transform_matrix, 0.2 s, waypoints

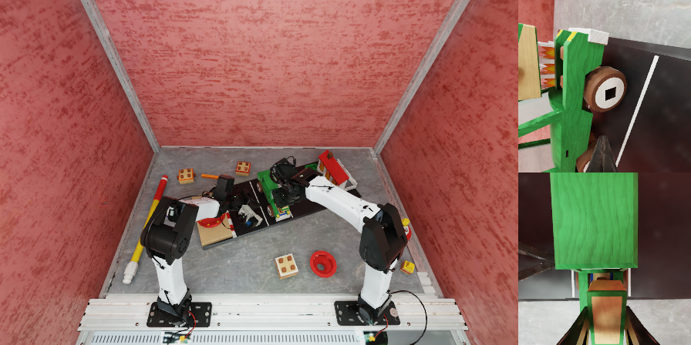R 362 -44 124, 35 12 -93, 33 -94 0, 31. L 379 49 60, 26 -81 -53, -36 43 -83, 0. Camera -119 58 886, 63 -1 -78, -1 -100 1
right matrix: 0.876 0.329 0.353 0.362 0.306 -0.944 0.122 -0.044 0.374 0.001 -0.928 0.124; gripper: 0.031
left matrix: -0.897 -0.359 0.256 0.379 -0.402 0.428 -0.809 0.049 0.181 -0.829 -0.529 0.060; gripper: 0.000

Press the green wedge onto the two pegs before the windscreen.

right matrix: 0.876 0.328 0.355 0.363 0.304 -0.945 0.124 -0.040 0.376 -0.001 -0.927 0.117; gripper: 0.000
left matrix: -0.898 -0.359 0.256 0.379 -0.402 0.428 -0.809 0.049 0.181 -0.829 -0.529 0.060
